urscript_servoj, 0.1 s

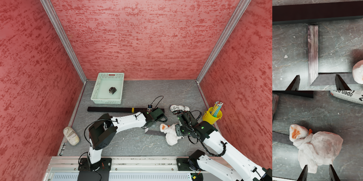R joints 31 51 43 -60 9 21, 181 -226 138, 40 5 -91, 14 -99 1, 35. L joints -60 110 80 -43 -18 -49, 252 -36 83, 40 -9 -91, -15 -99 3, 58. Camera -118 47 899, 63 0 -78, 0 -100 0
servoj([0.5437, 0.8948, 0.7494, -1.0401, 0.1630, 0.3704]) # right
rq_move(159) # right
servoj([-1.0493, 1.9271, 1.4000, -0.7532, -0.3061, -0.8613]) # left
rq_move(99) # left

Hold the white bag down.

servoj([0.5510, 0.8936, 0.7715, -1.0706, 0.1644, 0.3848]) # right
servoj([-1.0470, 1.9355, 1.4076, -0.7680, -0.3472, -0.8762]) # left
rq_move(98) # left
